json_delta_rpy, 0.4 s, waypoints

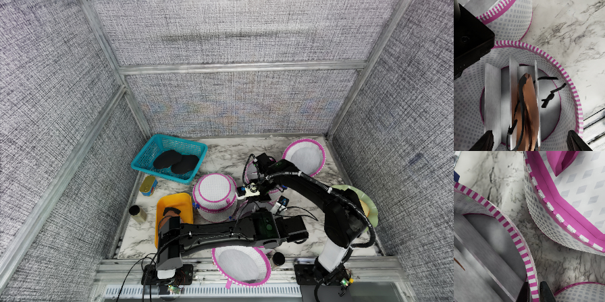R 263 -31 125, -15 51 -85, 95 32 2, 7. L 141 -96 184, 49 -20 -85, -51 -86 -9, 61. Camera -104 47 903, 64 2 -77, 0 -100 -2

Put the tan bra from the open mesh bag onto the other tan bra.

{"right": {"position": {"x": -3.9, "y": -3.7, "z": -1.9}, "rotation": {"roll": -1.0, "pitch": 1.1, "yaw": -0.4}, "grip": 0.00}, "left": {"position": {"x": 0.0, "y": -0.1, "z": 0.0}}}
